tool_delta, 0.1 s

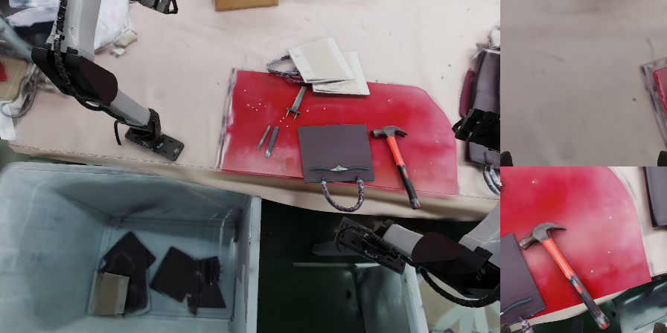R 500 551 256, 18 88 43, 92 0 -39, 89. L -248 551 646, 21 89 41, 90 -1 -43, 93. Camera 826, -1 95 32, 100 1 0

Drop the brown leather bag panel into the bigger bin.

R443463508503490489484
